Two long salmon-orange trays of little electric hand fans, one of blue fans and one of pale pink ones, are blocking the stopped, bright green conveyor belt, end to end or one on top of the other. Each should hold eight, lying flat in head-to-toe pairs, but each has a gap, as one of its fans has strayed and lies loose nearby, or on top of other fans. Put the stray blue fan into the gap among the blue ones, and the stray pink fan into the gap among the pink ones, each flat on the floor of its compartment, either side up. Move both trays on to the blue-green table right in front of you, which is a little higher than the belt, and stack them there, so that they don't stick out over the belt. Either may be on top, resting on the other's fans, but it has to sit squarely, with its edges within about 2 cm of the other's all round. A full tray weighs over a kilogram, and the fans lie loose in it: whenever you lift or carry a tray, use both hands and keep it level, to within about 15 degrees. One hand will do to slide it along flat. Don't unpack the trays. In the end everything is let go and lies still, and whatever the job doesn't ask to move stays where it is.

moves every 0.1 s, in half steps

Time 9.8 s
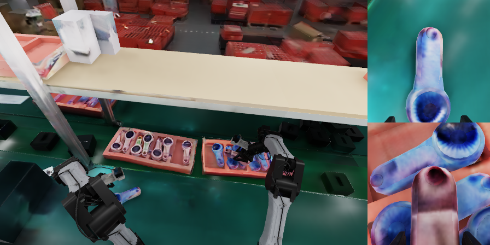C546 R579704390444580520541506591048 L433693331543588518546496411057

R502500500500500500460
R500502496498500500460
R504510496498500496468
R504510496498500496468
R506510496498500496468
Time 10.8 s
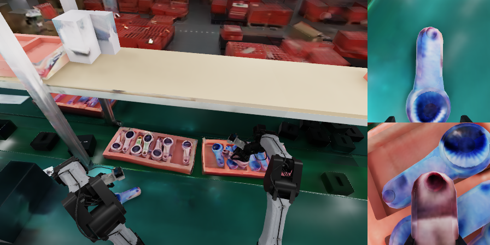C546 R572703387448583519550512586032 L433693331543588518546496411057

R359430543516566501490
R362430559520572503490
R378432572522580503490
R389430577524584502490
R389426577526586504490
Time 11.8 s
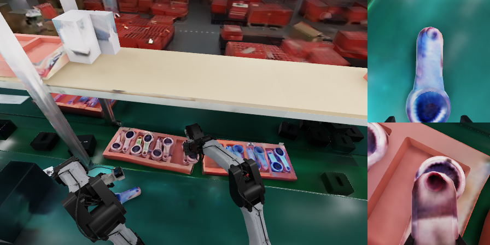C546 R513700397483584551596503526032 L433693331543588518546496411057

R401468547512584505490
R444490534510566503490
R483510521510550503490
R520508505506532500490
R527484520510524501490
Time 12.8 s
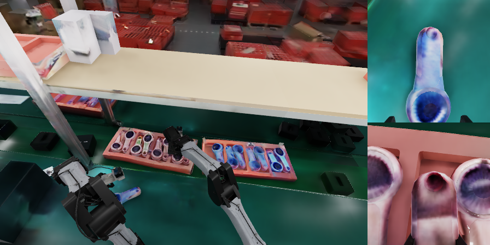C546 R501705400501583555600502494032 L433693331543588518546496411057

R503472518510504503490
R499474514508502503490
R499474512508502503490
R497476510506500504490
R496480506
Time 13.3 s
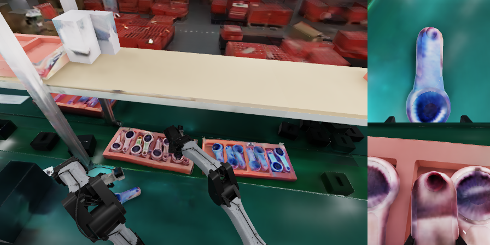C546 R502705401502582557600503493032 L433693331543588518546496411057

R496482504
R496482502
R496484500
R496484500
R496484500
R496484500
R496484500
R496486500
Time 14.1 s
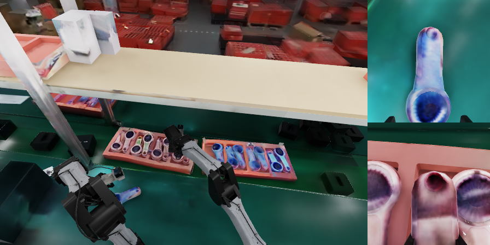C546 R501703402502581558600503492032 L433693331543588518546496411057

R498490498
hold
R498504498
R500508498
R498510496
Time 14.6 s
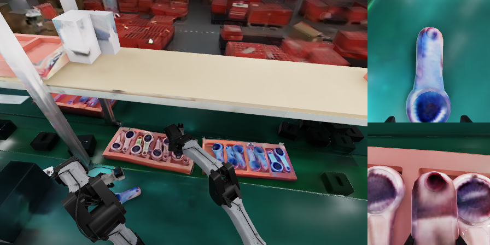C546 R501701402501580559600504493032 L433693331543588518546496411057

R500512496
R500512496
R494512500
R488512503496502498490
R484512505
R488532501494502496490
R501566488487502491490
R509582481483504489490
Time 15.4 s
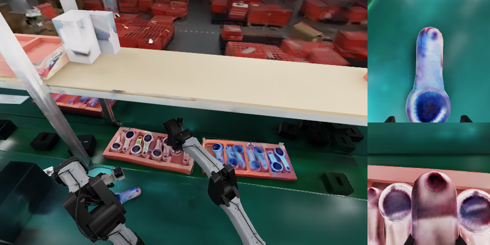C546 R499693405498577563599509493032 L433693331543588518546496411057

R507578484485504489490
R505576486485504491490
R505574488487504491490
R505566488489502493490
R503538490494502494490
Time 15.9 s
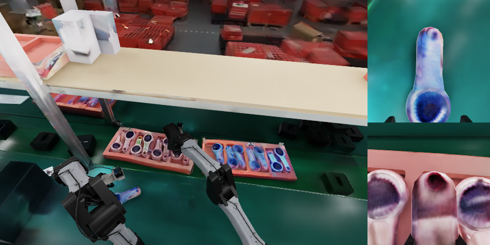C546 R500703403502582558600504492032 L433693331543588518546496411057

R498508496
R492484505
R494482506
R496486504
R500492504
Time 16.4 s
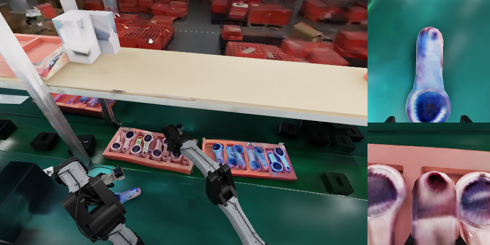C546 R500703403502582558600503491032 L432693331543588518546496411057

R500492504
R500494502
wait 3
R504502498
R506506494
R506506494
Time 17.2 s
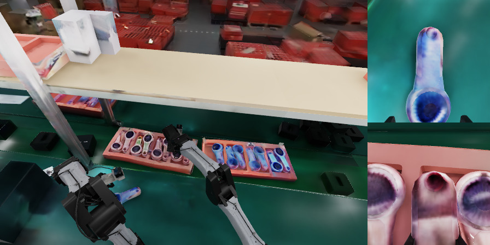C546 R500706402503582557600502491032 L432693331543588518546496411057

R504492494
R496466502506498506490
R496460504508498505490
R498460502506500506490
R498456502506500506490
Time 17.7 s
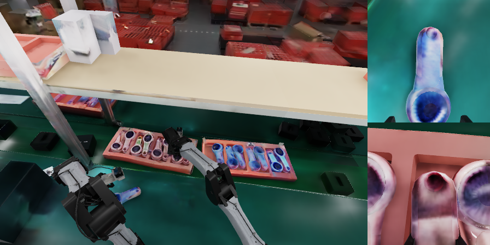C546 R501708402504583556600501491032 L432693331543588518546496411057

R496454504506500506490
R498466504504500504490
R498486502
R500504500
R500510500
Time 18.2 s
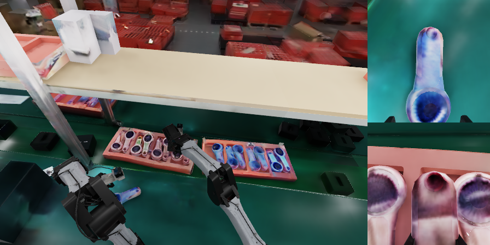C546 R500702403502581559600504491032 L432693331543588518546496411057

R500512498
R500510498
R500514498
R502516498
R502520498
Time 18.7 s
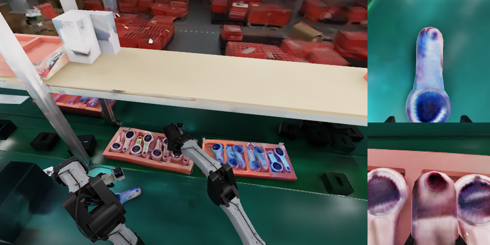C546 R500701403502580559599505491032 L432693331543588518546496411057

R502520498
R502518498
R500518498
R502518498
R500514498
R500508500
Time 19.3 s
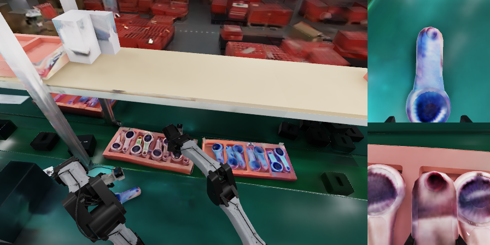C546 R500703402502581558600504491032 L432693331543588518546496411057

hold
hold
hold
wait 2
R500512500 L514526503500502500500
R500528500 L527552508500504500500
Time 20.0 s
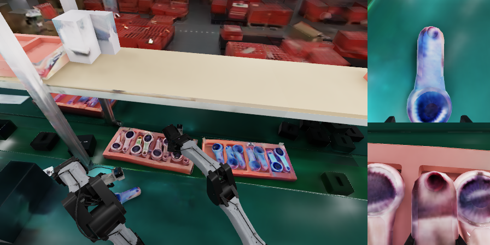C546 R500704402503581558600503491032 L433694331543588518546496411057

R500542500 L537570510
R500546500 L537570514502504500500
R496528504 L521550515
R494522506504498504490 L515542517
R494524506504500504490 L515538517
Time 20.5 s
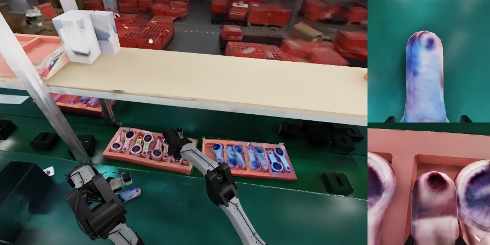C546 R501711402503582557600503491032 L438705332543589516543496410057

R498530502 L519538515
R498522502 L517528509
R498518502 L515524509
R498518502 L514520507
R498518502 L518522505
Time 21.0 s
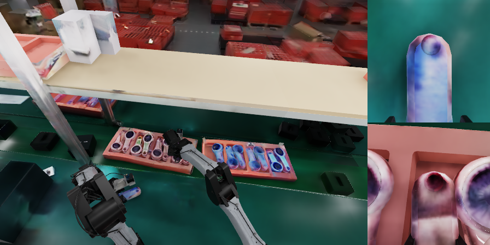C546 R501712402503582557600503491032 L440709333542589517544497410057

R498518502 L518522505
R498518502 L518522505
R498518502 L518522505
R498518502 L516518503
R498518502 L514514501
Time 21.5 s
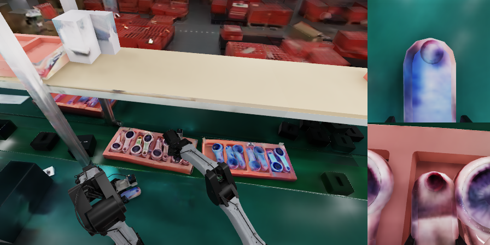C546 R501712402503582558600503491032 L441712334542589517544497410057

R498518502 L512508501
R498518502 L512506499
R498518502 L512506499
R498518502 L514506497
R498518502 L512504497
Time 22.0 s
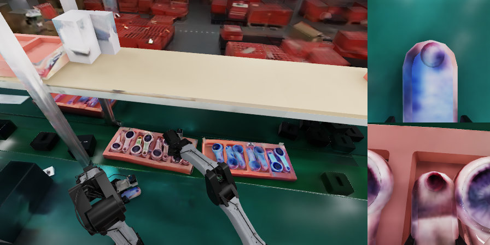C546 R501712402503582558600503491032 L442713334543589518544497410057

R498518502 L508502499
R498518502
R498518502
R498518502
R498518502
R498518502
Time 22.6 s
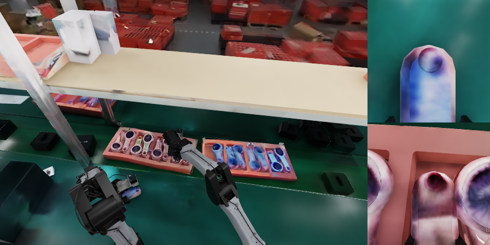C546 R501712402503582558600503491032 L443713334543588518544497410057

R498518502502498502514 L500500498498500500460
R498518502502498502506 L500500498498500500460
R498518502502498502505 L502500494496500500462
R498510500 L497506492496500502470
R498510496 L497506492496500502469
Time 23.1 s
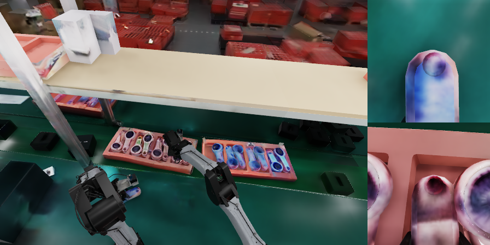C546 R501713403503580560600503491038 L443712335544587519544497410032

R498510494 L495506492496500502469
R498510494 L495506492
R499474482 L497470492
R498436472 L495434492
R500400462 L498400494
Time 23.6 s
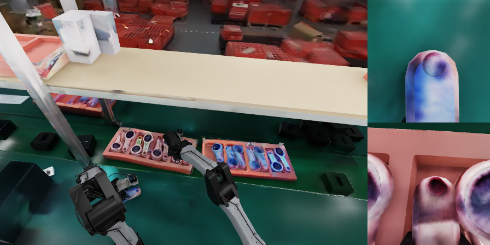C546 R501712402503581559600503491038 L443709335545587518544496410032

R503366454 L498374498
R544362461 L533394510496490504490
R586374470502500504500 L569426520494480500490
R629410476500502502500 L596462530492472499490
R650438496500502502500 L597480540492462497490
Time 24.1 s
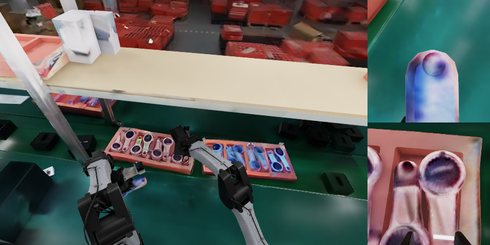C546 R513698394503584555600503491038 L454695340543588519548496412032

R653460506 L590488554496454498490
R642466503502496500500 L583488567502450500490
R630460499504492502500 L579486575506448504490
R626452500506490502500 L573486581508448505490
R628448500506490502500 L572484585511446507490
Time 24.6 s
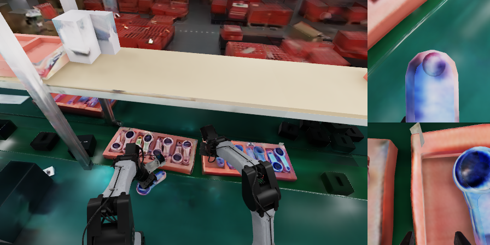C546 R545698392505587550599502488038 L476696347540589522563490423032

R632452499506490502500 L570484590512446507490
R632458497504490500500 L570484592512444505490
R634462493502488498500 L571486598512444505490
R632464493502488498500 L571478606514444505490
R632466491502488498500 L576468615520446505490
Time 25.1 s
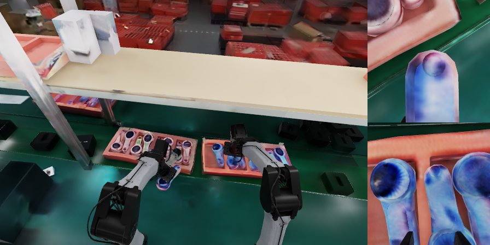C546 R574696392504587548599503487038 L495699356531592525579490440032

R631466487500488498500 L578462615522446503490
R631466485500486498500 L580464613522446503490
R629468484498486498495 L579466609522446503490
R629464486498486498495 L581466607522448503490
R628464492498486498500 L581464605522448501490
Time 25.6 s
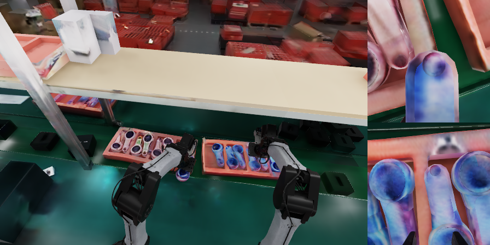C546 R604693389505588548599502486034 L515699370521592533591493460032

R628476492496486498500 L581464601520448501490
R627496486490486499500 L578466595518450503490
R625506480486486501500 L578468589516450503490
R625504480488488501500 L576472585514450505490
R623498480488488503500 L573474581514450505490
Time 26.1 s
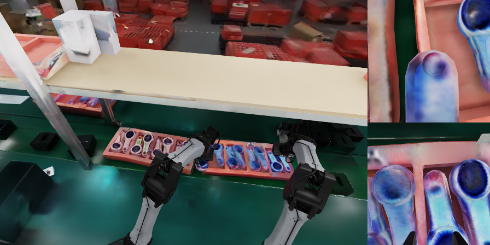C546 R635692389506588546599500487034 L537698385513591539598494482032

R623500478488488503500 L569478578512452505490
R621502476488488503500 L565482574512452507490
R590524472488488505500 L536506554511462507490
R558542470486488507500 L504532534509470509490
R514538475489488509500 L475528514505480512490
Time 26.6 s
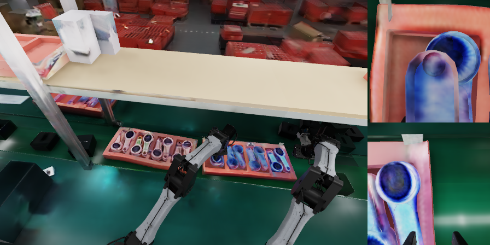C546 R660695386507590544599498487034 L551702393506591541600494500032

R495522486493490509500 L475504522511484509490
R484502493496490506500 L478494526513488509490
R486494497498492504500 L478494526513490509490
R488494497498494504500 L478494526513492509490
R490494497498496504500 L478494526513492509490
